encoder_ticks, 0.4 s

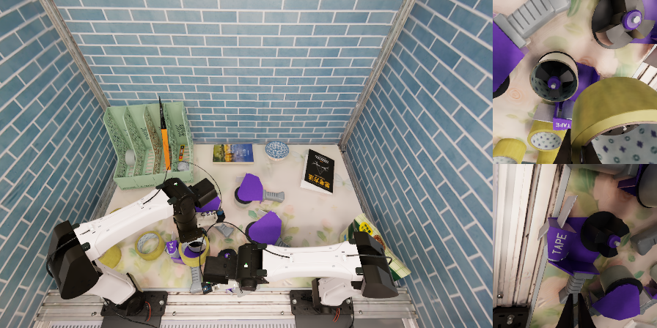R joints 86 84 66 -66 14 -25, 61 -42 131, 24 8 -97, 91 33 25, 5. L joints -46 88 75 -80 0 23, 173 122 148, -4 3 -100, -94 -35 2, 8. Camera -124 -48 880, 64 -1 -77, -1 -100 1
3023,3003,2795,1293,2207,1762,5,1520,3048,2905,1138,2050,2313,8

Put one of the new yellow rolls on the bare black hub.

3023,3003,2795,1293,2207,1762,4,1392,3134,2944,1204,2046,2136,0
